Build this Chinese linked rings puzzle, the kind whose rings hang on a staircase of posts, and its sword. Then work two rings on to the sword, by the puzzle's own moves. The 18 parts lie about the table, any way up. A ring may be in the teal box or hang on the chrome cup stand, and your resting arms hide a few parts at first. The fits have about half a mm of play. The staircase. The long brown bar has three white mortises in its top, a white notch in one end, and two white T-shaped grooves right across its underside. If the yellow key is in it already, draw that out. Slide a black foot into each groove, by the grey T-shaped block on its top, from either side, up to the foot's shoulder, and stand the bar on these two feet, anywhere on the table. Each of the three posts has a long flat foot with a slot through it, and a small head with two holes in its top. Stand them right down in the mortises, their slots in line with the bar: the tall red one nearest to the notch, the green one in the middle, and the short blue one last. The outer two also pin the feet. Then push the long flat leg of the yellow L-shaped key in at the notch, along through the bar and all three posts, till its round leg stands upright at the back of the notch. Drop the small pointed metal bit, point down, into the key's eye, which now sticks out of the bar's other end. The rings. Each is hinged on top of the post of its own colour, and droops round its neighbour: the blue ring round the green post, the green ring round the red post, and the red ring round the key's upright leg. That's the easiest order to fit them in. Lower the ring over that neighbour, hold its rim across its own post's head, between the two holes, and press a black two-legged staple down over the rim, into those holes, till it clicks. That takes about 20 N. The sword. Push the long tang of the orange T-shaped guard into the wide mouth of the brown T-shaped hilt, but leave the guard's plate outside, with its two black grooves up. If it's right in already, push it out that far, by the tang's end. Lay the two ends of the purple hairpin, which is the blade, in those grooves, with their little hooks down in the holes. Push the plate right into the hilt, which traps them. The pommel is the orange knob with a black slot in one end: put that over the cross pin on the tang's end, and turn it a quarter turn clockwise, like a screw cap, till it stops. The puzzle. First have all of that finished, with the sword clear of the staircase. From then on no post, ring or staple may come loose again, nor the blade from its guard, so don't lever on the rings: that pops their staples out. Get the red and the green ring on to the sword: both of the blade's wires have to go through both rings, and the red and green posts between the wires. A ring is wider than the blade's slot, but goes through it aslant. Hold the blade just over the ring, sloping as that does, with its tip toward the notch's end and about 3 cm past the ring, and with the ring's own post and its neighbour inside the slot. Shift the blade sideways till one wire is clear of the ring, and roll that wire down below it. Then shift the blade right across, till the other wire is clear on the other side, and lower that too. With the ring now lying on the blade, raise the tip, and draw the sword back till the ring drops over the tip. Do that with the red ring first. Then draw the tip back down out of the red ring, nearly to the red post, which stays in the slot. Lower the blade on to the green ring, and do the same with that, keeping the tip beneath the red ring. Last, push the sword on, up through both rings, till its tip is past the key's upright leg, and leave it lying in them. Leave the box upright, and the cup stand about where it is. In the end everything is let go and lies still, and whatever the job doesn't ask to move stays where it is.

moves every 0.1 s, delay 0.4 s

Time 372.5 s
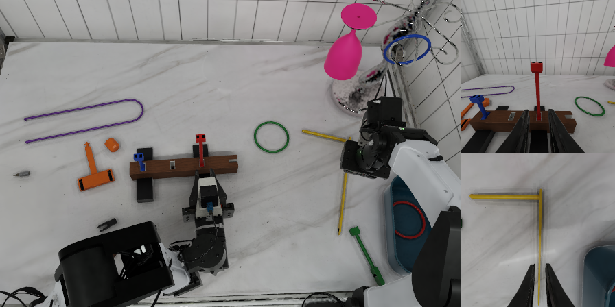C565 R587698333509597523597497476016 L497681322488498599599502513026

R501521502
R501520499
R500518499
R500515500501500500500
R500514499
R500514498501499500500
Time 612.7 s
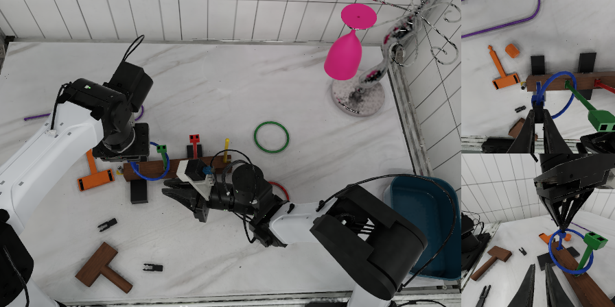C565 R480684312403515519521511597016 L458683329498599512600501506012

L488543460476500507490
L488542460476500507490
L488542460476500507490
L488542460476500507490
L488542460476500507490
L488542460476500507490
L488542460476500507490
L488542460476500507490
L488542460476500507490
L489536466479500506490
L491531471483500505490
L492525476486500504490
L494521480489500503490
L495516485493500502490
L497510490496500501490
L499505496499500500490
L500499501503500499490
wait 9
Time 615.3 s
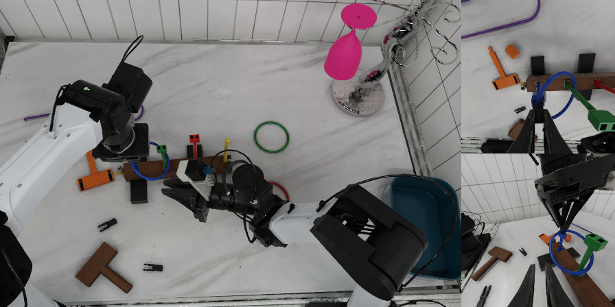C565 R480683312403515519521511597016 L458683329499599513600500506012

hold
R506504490499499493500 L499500499499500500516
R512508480499498485500 L499500499499500500516
R516510472498498479500 L500500499499500500513
R516509468498497476500 L502499499
R515518468497497472500 L502492498
R517528469495498469500 L502484497
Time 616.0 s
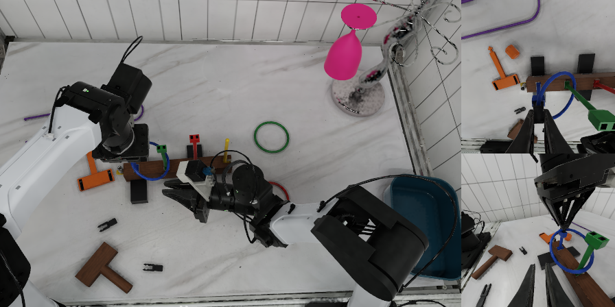C565 R481684311403518518521511597016 L457683329499599514600500506020

R516531471494499468504 L503474497
R514525473495499469500 L503467498
R512520476496500469505 L503474498
R510517477497500470500 L502484497
R508516478497500470500 L502492496
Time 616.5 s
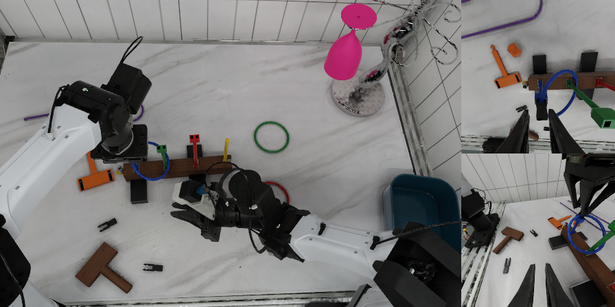C565 R486685299410542513517506598016 L457681328498599513600502506027

R507517479497500470500 L503493498
R504519481497500469505 L504493500
R503524482496500468505 L504493502
R501525483496500467505 L504493502
R500522484496500467500 L504495501
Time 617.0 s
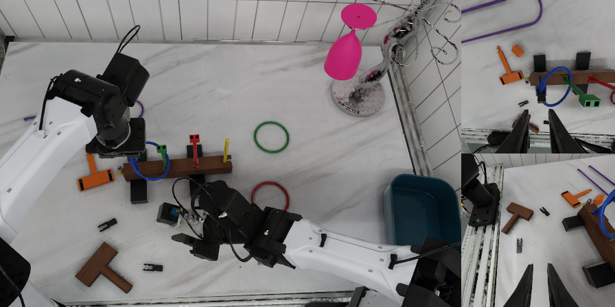C565 R486688289428569509515503599021 L457676328497599513600502506027

R497519485497500468500 L503497500
R496518486497501468500 L502499499
R498518487497501469500
R501516489497501471500
R506514490497502474500
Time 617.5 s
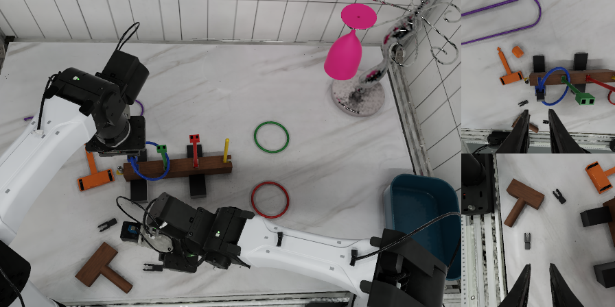C565 R479693283454589505510500599027 L457674328498599514600501506027

R512511491497502479500
R513509492498502482500
R512508493498501484500
R507507493498501485500
R506507493499501485500
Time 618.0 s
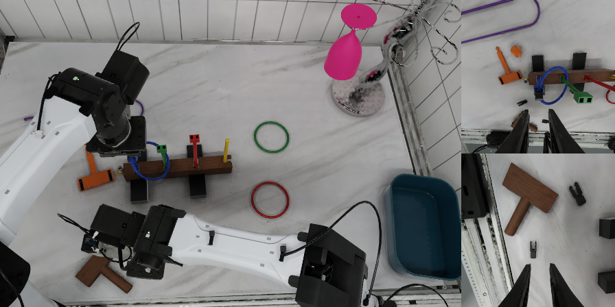C565 R470696279479598503508498600027 L458674328499599514600500506027

R507508493499501485500
R507508493499501485500
R510507494499501487500
R513506495499501489500
R516505495499501491500
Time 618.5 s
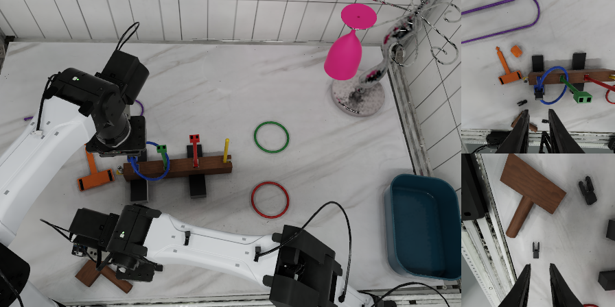C565 R468697278490599502507499600027 L458674328499599514600500506027

R513503496499501492500
R511503496499501493500
R511503497500501494500
R509504497500501495500
R507504497500501496500
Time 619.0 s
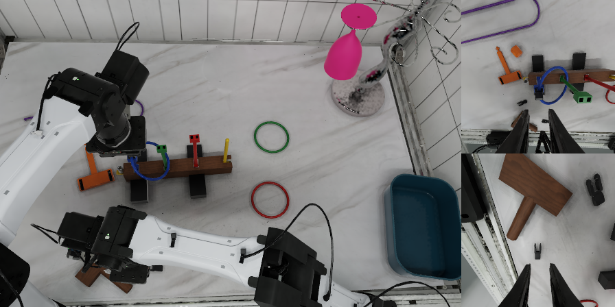C565 R467698277496600501507499600027 L458674328499599514600500506027

R505504498499501497500
R503503499
R501502500
hold
hold
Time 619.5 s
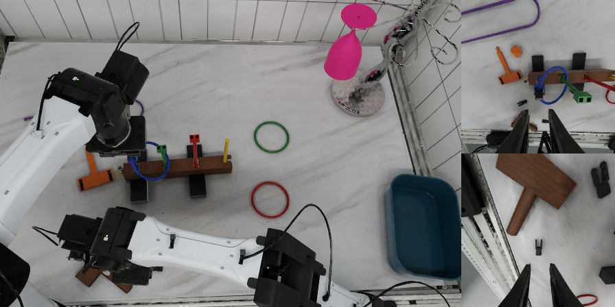C565 R469698276500600501508499600027 L458674328499599514600500506027

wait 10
R499508500
R499515500501499500500
R501520500
R502519500
R501517500
R500515500500499501500
